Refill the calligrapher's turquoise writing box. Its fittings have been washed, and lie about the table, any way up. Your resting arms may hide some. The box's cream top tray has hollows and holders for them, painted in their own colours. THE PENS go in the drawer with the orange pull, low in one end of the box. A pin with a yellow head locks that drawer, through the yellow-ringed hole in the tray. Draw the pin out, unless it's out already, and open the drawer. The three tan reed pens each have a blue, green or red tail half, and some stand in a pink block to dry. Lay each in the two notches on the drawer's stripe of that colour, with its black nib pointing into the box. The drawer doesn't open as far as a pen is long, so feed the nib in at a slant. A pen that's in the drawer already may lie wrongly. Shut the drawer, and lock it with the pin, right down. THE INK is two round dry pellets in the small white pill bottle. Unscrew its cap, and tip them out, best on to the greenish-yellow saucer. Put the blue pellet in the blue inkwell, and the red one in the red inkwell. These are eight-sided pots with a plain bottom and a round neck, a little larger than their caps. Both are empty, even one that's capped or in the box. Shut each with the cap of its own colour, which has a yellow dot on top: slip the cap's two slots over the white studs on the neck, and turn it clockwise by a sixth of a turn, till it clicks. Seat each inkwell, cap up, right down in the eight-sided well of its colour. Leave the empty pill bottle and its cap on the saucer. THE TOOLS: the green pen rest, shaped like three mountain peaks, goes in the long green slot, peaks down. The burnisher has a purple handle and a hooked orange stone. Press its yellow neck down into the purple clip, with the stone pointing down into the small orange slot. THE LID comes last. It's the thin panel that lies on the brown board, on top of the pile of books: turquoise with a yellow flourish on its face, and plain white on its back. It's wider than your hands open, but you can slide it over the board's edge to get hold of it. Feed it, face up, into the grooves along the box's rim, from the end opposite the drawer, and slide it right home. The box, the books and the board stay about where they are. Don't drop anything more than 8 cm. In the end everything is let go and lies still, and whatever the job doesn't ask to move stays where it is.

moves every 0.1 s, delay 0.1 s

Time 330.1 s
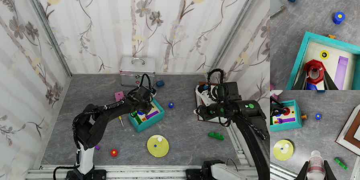C552 R578656343481586548593500537028 L520697375540581543572500431030

L488472486
L488469479499504501500
L489470474499507503500
L494482455498517507494
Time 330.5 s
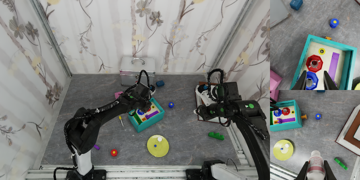C552 R578656343481586548593500537028 L517684372542579545572501431030

L500492438498527510494
L501503418499538513500
L499510408499545514500
L495522409499546511500
